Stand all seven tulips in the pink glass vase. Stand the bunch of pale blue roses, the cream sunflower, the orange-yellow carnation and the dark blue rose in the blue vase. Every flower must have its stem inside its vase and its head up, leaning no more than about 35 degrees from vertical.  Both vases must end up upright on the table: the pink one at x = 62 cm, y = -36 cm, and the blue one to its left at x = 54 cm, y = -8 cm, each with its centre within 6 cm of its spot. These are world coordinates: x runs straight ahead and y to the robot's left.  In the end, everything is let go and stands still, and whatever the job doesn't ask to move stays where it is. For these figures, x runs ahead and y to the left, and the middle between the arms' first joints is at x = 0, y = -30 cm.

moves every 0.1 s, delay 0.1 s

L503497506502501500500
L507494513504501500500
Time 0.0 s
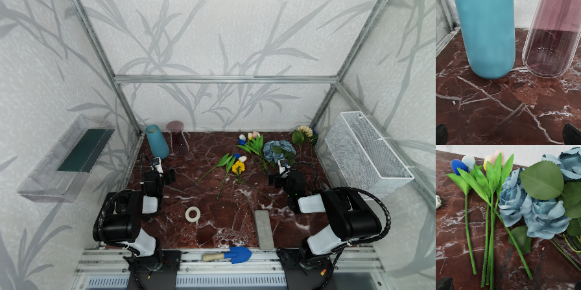C550 R583700376491541591598488515094 L431697375485537592599501516095

L512486525508502501500
L517476536513503501500
L517470538515503501500
L517468538517502501500
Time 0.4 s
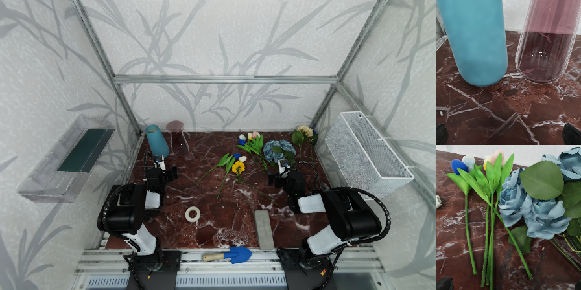C550 R583700376491541591598488515094 L434696382488535593599501513095

L517468538517501501500
L519468540517502501500
L513473529514501501500
L511474525513501501500
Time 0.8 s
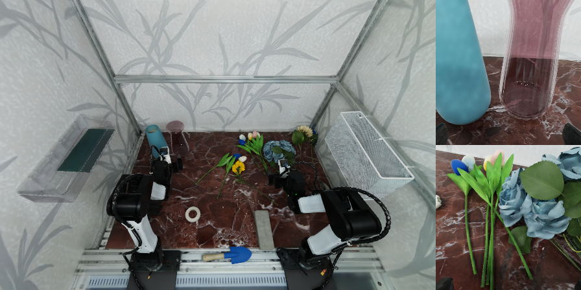C550 R583700376491541591598488515094 L440691394490523597600501510095

L510477522512501501500
L512479524511501501500
L512480521510501501500
L510482517509501501500
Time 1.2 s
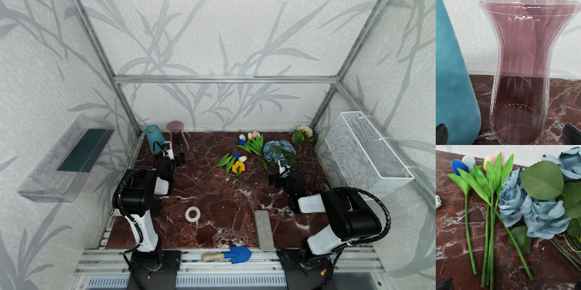C550 R583700376491541591598488515094 L443686401491514599600500509095

L507485513508501501500
L506487511507501502500
L507489510506501502500
L508488511506501502500
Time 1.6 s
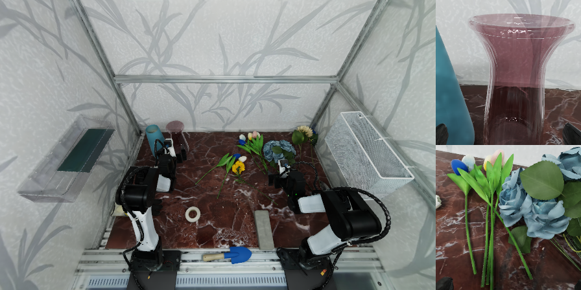C550 R583700376491541591598488515094 L444684404492509599600499508095

L508488511506501501500
L507488511506501501500
L506490508505501501500
L504492505504500501500
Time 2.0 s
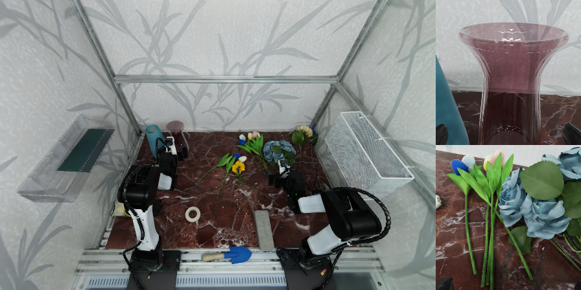C550 R583700376491541591598488515094 L445682407493507600600499507095

L504493503503500501500
L504494503503500501500
L504494503503500501500
L504494503503500501500
L503495503503501501500
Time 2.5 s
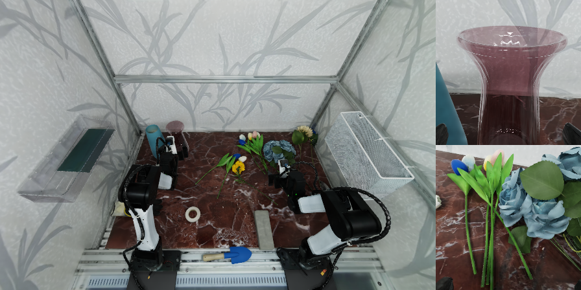C550 R583700376491541591598488515094 L446682408493505600600499507095

L501496502
L500498501
hold
hold
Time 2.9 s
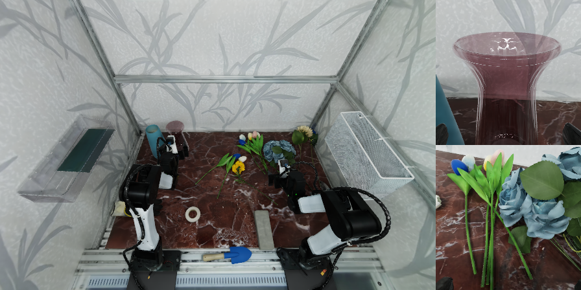C550 R583700376491541591598488515094 L446680408493503600600500507095

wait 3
L499501503
L499501507
L500500515
L500501521
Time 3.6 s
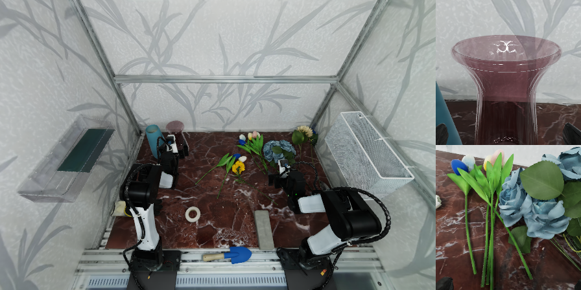C550 R583700376491541591598488515094 L446680410493502600600500507095

L500503525
L500507524497500501500
L499510520496500501500
L498511516495500501500
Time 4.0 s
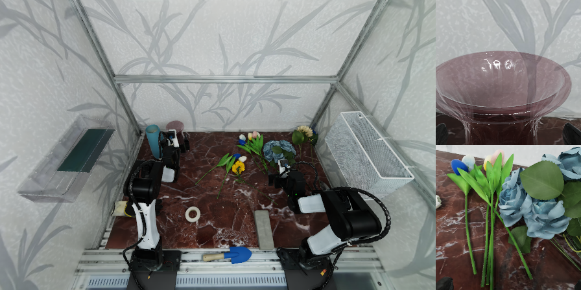C550 R583700376491541591598488515094 L447677418493499600600500507095

L498510513495500500500
L497509512496500500500
L497509510496500500500
L497510509496500500500
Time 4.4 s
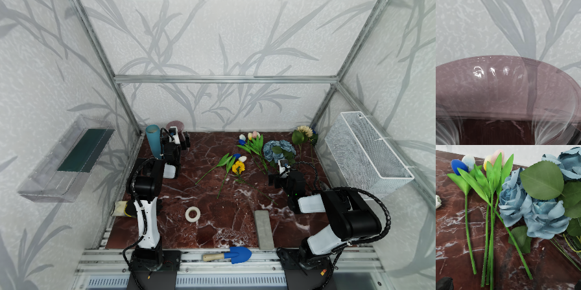C550 R583700376491541591598488515094 L447678423493499600600500507095

L497510509496501500500
L497509509496501500500
L497509507496501500500
L498509504496501500494
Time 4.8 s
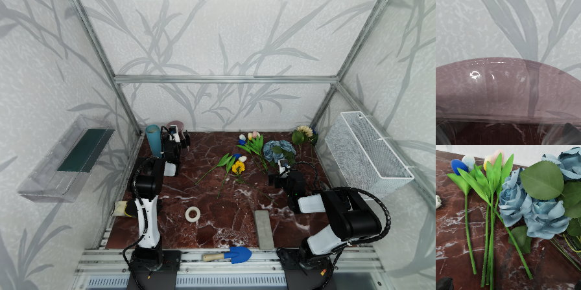C550 R583700376491541591598488515094 L447678425493500600600500507095

L499509502496501500494
L499508501496501500488
L499508501497501500488
L499506501497501500488
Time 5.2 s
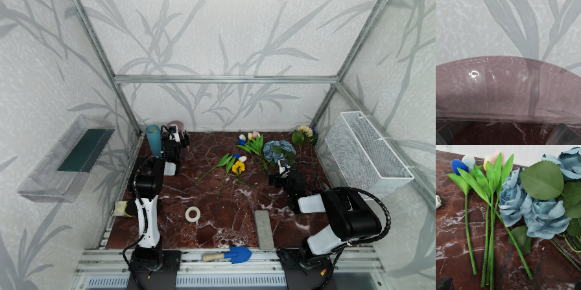C550 R583700376491541591598488515094 L447679426493501600600500507082

L499504500498500500488
L501504500499501500488
L503503500499501500488
L503503499499501500494
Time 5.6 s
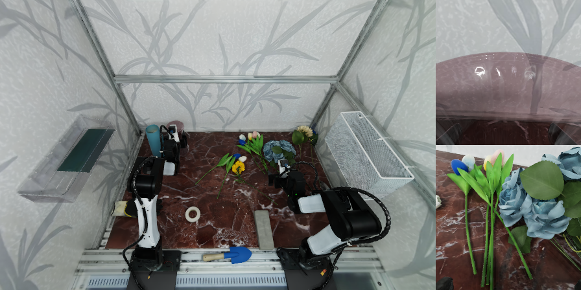C550 R583700376491541591598488515094 L446679426492502600600501508071

L503503499499501500494
L502503500499501500494
L501503500499500500504
L501503500
L501503500
L500502500
L500502500
L499502500
L499502500
L500502500
L500502500
L500502500
L500502500
L499502500
L500499499
L499496499
L499488499
L499480499
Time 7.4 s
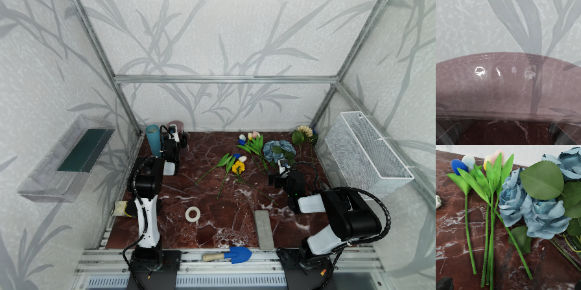C550 R583700376491541591598488515094 L446679426492502600600501508071

L502472498500501500500
L504463498
L517459499502503500500
L530455501505505499500
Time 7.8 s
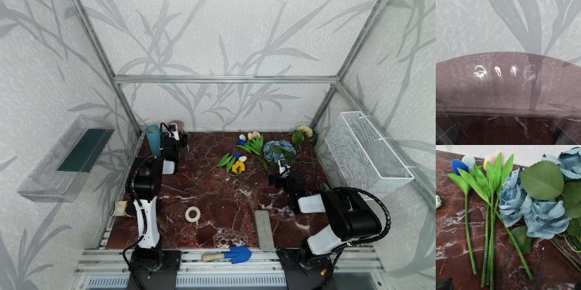C550 R583700376491541591598488515094 L446679427493508599600501507071

L543454501507508499500
L552454501509509499500
L552454501510510498500
L550454502512509497500
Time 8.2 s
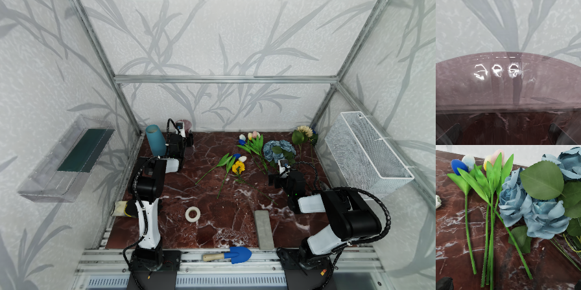C550 R583700376491541591598488515094 L458679428501514599600502499071

L547454504513509497500
L545453506514508496500
L546453507514508496500
L548453507515508495500
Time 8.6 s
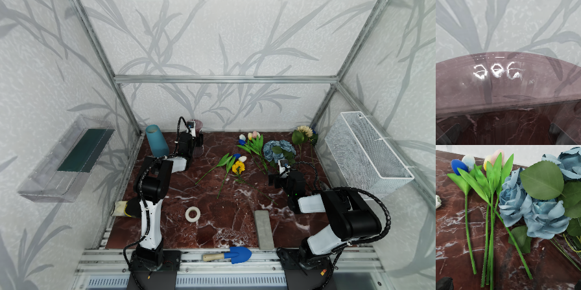C550 R583700376491541591598488515094 L472679428510516598599503489071

L547453506515508495500
L548453506515509494500
L548453506514509494500
L547453506514509494500
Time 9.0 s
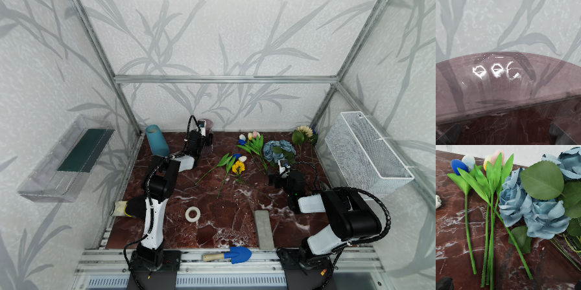C550 R583700376491541591598488515094 L487679430519516597598503480071

L548453505514509494500
L550453504514509493500
L549452504514509493500
L550452504513509493500
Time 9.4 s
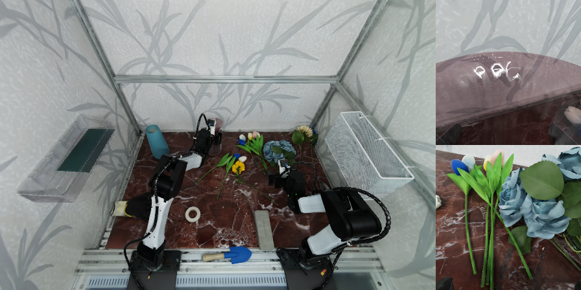C550 R583700376491541591598488515094 L501679432528516595596503471071

L550452504513509493500
L541452503513507493500
L536454502513507492500
L532454502513506492500
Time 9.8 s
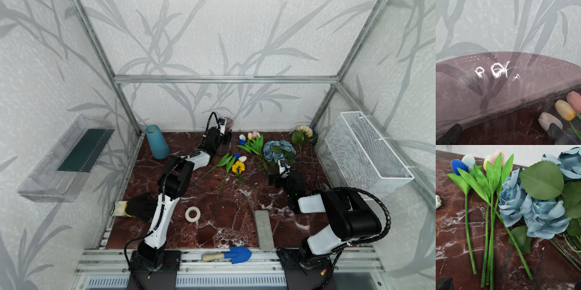C550 R583700376491541591598488515094 L515679434536516592593502463071

L525459503513505492500
L519463502512503492500
L513469500512502492500
L509475500512501493500
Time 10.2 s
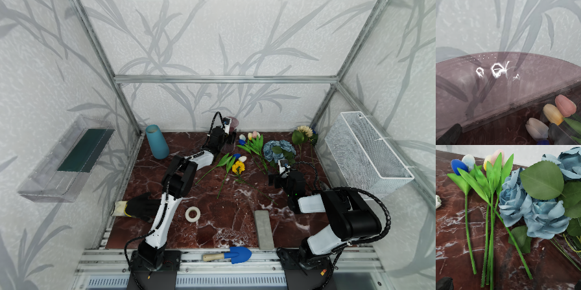C550 R583700376491541591598488515094 L521679435540514590591502459071

L508480500511501493500
L507484499510501493500
L506486499509501494500
L506489498508501495500
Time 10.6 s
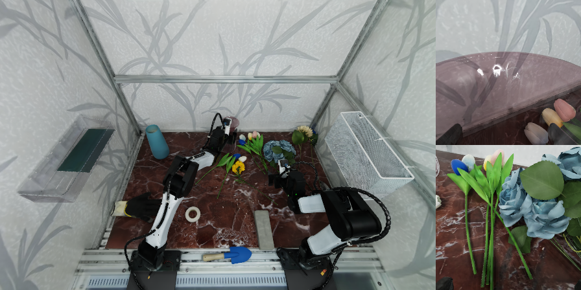C550 R583700376491541591598488515094 L522679435541510591591502459071

L505492498507501496500
L505495498506501496500
L505496498505501497500
L505498497505500497500
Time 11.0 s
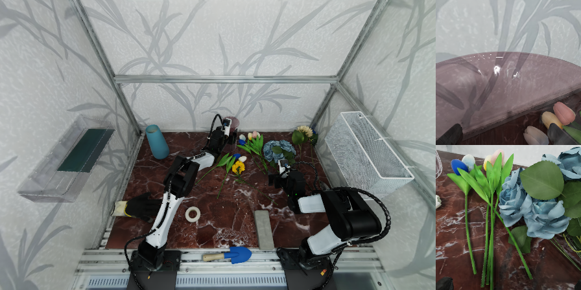C550 R583700376491541591598488515094 L522679435541507591591501458071

L504500497504500497500
L504500497504500498524
L504500497503500498524
L504498497503500498515
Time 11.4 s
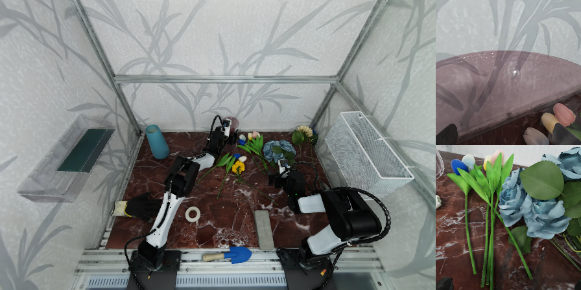C550 R583700376491541591598488515094 L522681435542506591591501458086

L503493497504500498500
L503490497504500498500
L503489497504500497500
L502489497504500497500
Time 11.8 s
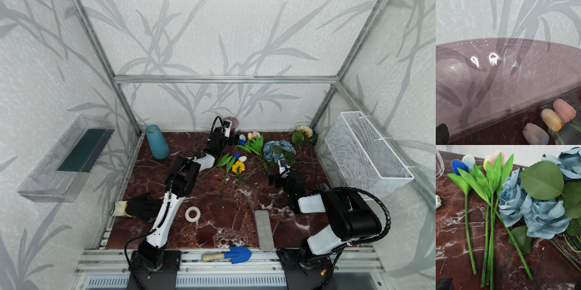C550 R583700376491541591598488515094 L523682435542507591591501458094

L501490498504500498500
L499492499503499498500
L498493500
L498495501
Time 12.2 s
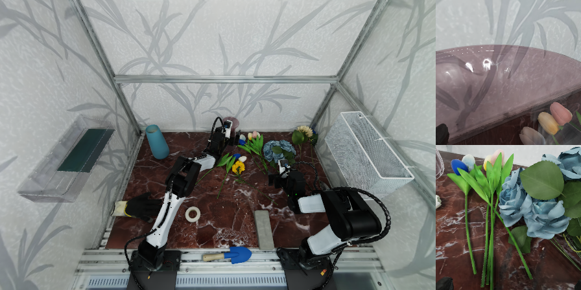C550 R583700376491541591598488515094 L524681435543504590590501457094

L498496501
L499497501
L499498500
L499498500
L499498500
L499498500
L500498500
L500498500
L500498500
L500498500
hold
L500498500
L497499497
L495499494
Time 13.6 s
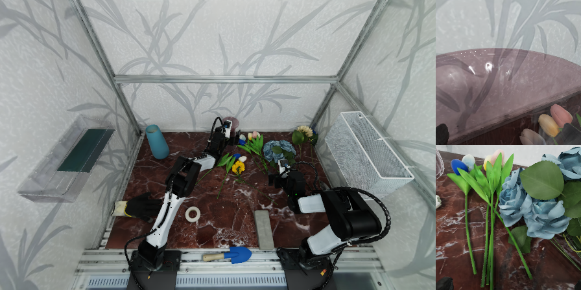C550 R583700376491541591598488515094 L524680435542503591591500458094

L488499483
L482490474
L480490467501502501500
L482487466501503502500
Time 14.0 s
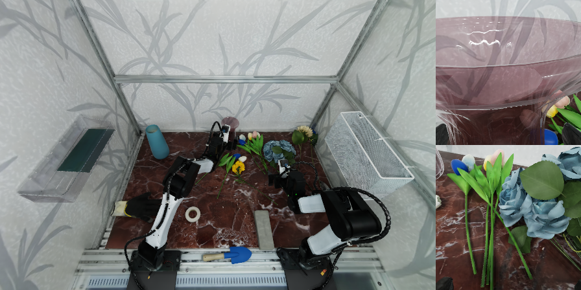C550 R583700376491541591598488515094 L520686428542508590591501458094

L488485473499505506500
L494487479496507509500
L500493485492510513494
L502506485488511517494
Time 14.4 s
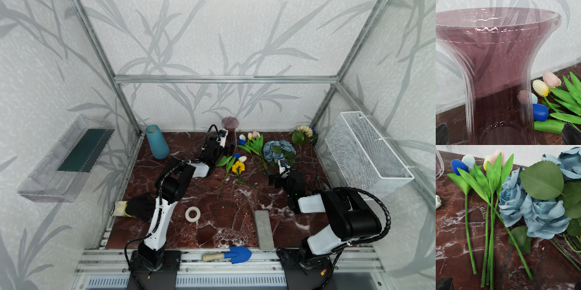C550 R583700376491541591598488515094 L517684419544515589589503455093

L503518484484512520484
L502523484482512521487
L502520485482512521479
L501514485483512520485
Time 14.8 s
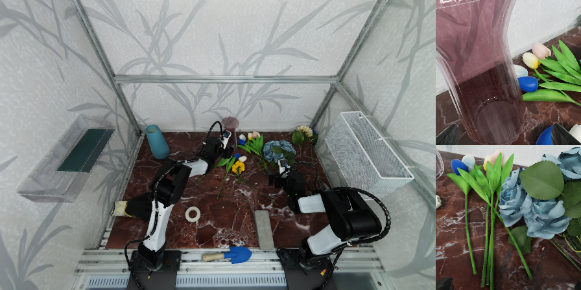C550 R583700376491541591598488515094 L518690414548536580583510446072

L501510485484513520478
L500510484484513520485
L500512482483513520480
L499517481481513520487
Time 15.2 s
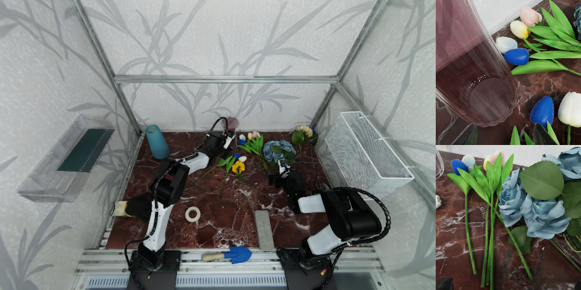C550 R583700376491541591598488515094 L518693411546556569575516436044

L498524480480512521488
L499534478478513521494
L499545474476512522500
L498547472476512521500
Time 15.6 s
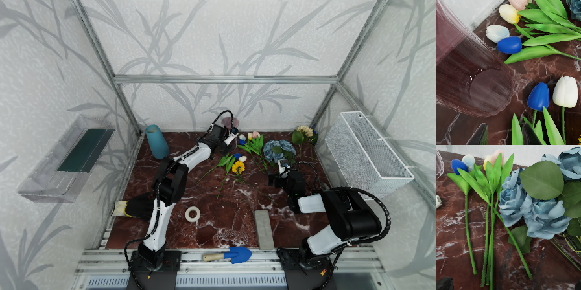C550 R583700376491541591598488515094 L519691410541571557566519428029

L496541474479510518500
L495533477482509516500
L494527481484507514500
L495525483485507513500
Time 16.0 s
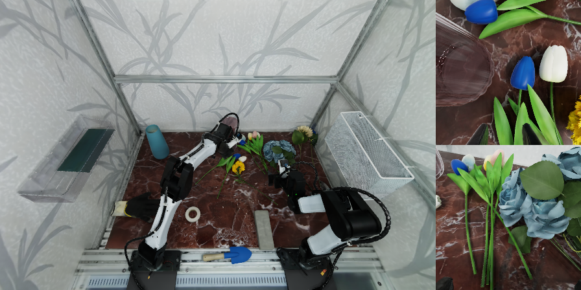C550 R583700376491541591598488515094 L519699405534584542558516420029

L495525483487506512500
L494526483487506511500
L494525483487505511500
L495521486490504509500
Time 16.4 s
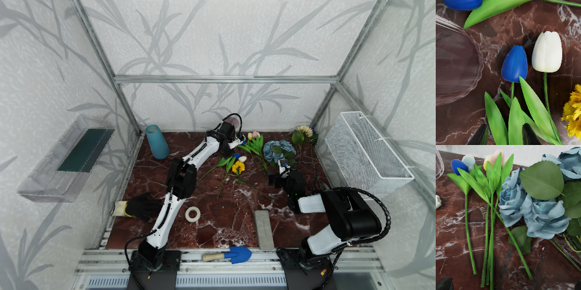C550 R583700376491541591598488515094 L519701404529590533553514416029

L494519487492503507500
L494517487493502506500
L495515491494502504500
L496514493495502503500
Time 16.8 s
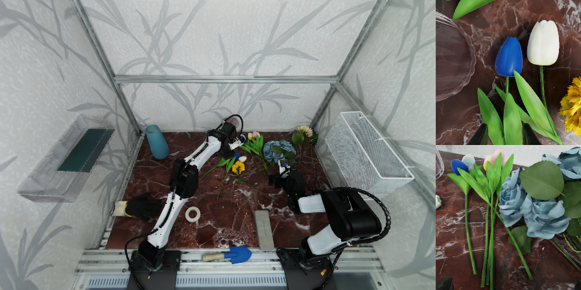C550 R583700376491541591598488515094 L519702402525592529551513415029

L497514494495502503500
L498512495496501502500
L498509496497501501500
L499504497
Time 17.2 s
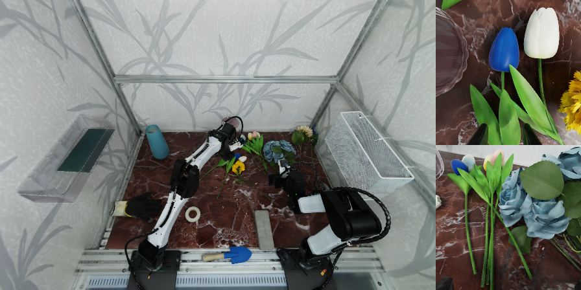C550 R583700376491541591598488515094 L518705401523594526550512414029

hold
hold
hold
hold
hold
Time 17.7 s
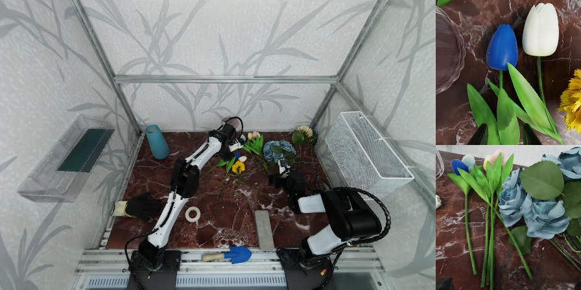C550 R583700376491541591598488515094 L518706400523594525549511414029

hold
hold
L500498501
L500497501
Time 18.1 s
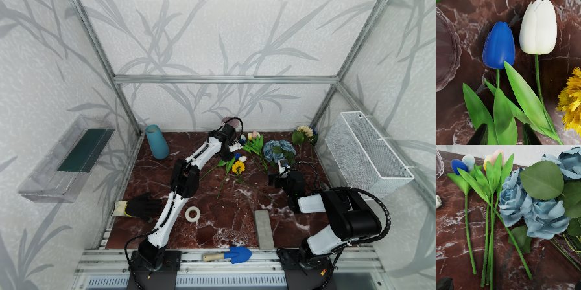C550 R583700376491541591598488515094 L518706400523594524549510413029

L500500503
L500503504
L501509506
L503516508
L504522509
L505525509
L505520509
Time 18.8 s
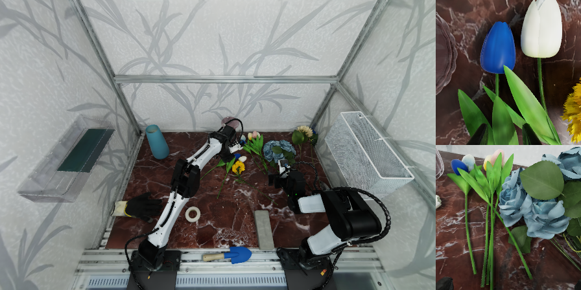C550 R583700376491541591598488515094 L519711401523594524549510413029

L506511510
L506505511503500498500
L506503511504500498500
L505505510503500499500
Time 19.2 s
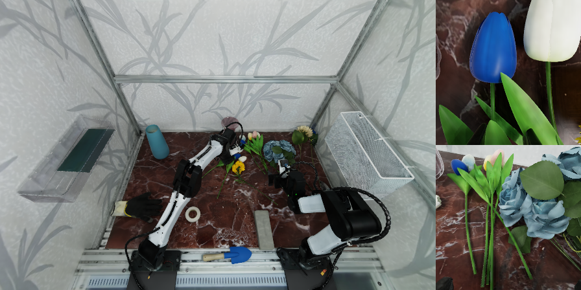C550 R583700376491541591598488515094 L519716401523595523549509413029

L504507508
L503509508
L502506506501499500495
L502502506502499499495
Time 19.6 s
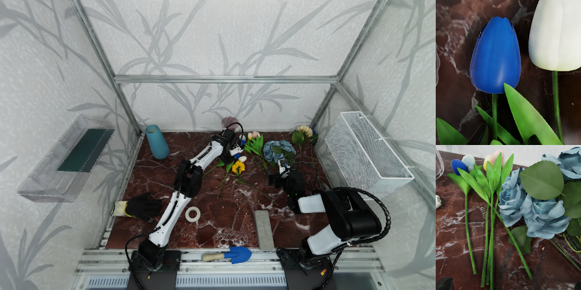C550 R583700376491541591598488515094 L520718403523594523549509413028

L502501505502499500494
L501502504502499500494
L500502504501500500494
L499502504501499500494
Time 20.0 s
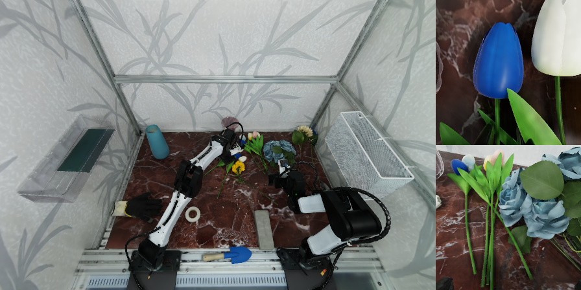C550 R583700376491541591598488515094 L520718403524594524549510413020

L500501503501499500494
L501501502501500500494
L500501502501500500495
L499502502500500501495
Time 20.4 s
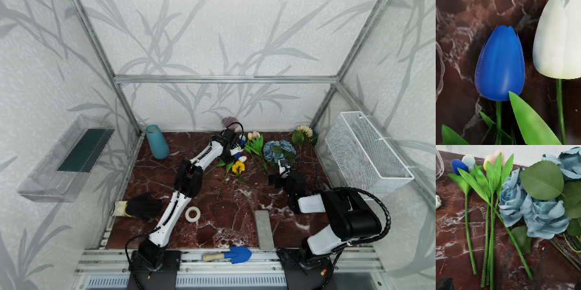C550 R583700376491541591598488515094 L520718404524594525549510413011

L499502501500500501495
L499501500500500501495
L498500498
L498501498
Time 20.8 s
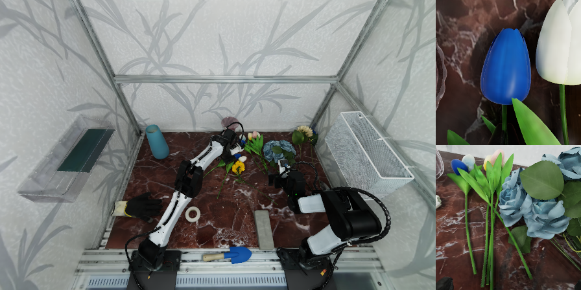C550 R583700376491541591598488515094 L521718405525594525549511414003

L498501498
L498501498
L498501498499499501507
L498501498
L498501498
L498501498
L498501498
L499501498
L499500498
L499500498
L498501498
L499501498
L499500498
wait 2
L499494499501500500500
L499489499
L498473497504500497500
L498457497507499494500
L498436497512498488500
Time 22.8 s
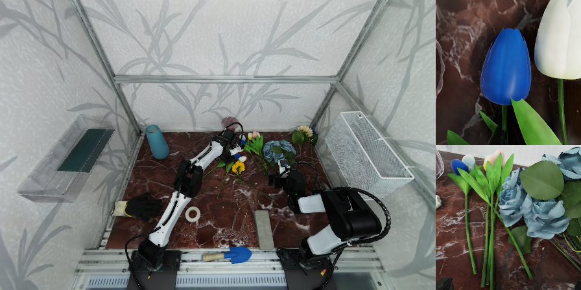C550 R583700376491541591598488515094 L518718400522595523550509414003

L505416506520497482500
L512422517521498481500
L517434525520499483500
L516433526521498481500
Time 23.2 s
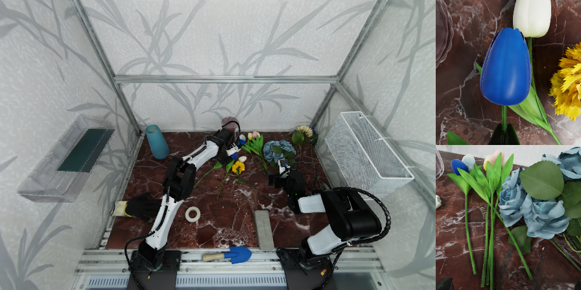C550 R583700376491541591598488515094 L516705397526592530553512416003

L510429517520497479500
L506410515523496475500
L510411521523498477500
L514424523521500480500
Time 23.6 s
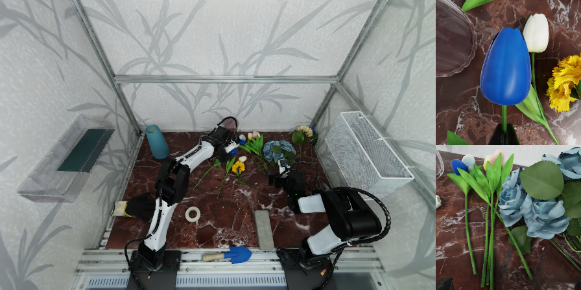C550 R583700376491541591598488515094 L515696397534586539558514420003

L513426521521499480500
L509423517521498478500
L507429515518499481500
L506408519523498477500
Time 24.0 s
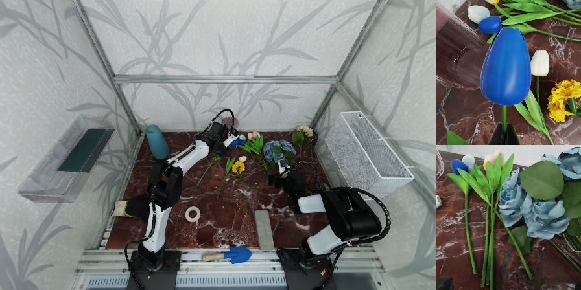C550 R583700376491541591598488515094 L515684399541577549563515424003

L508420518521499481500
L506413517522498479500
L506428514519499483500
L503418515521498480500
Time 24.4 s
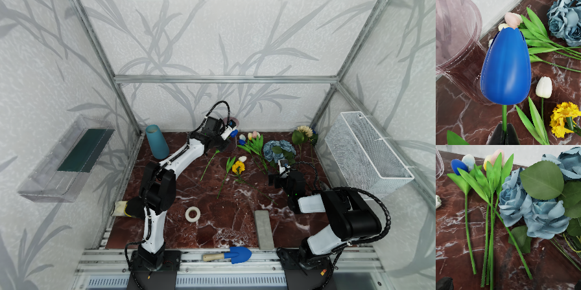C550 R583700376491541591598488515094 L515670403547565559568515429003

L503429512519499483500
L501415514522498480500
L503425512520500483500
L501412514523498480500
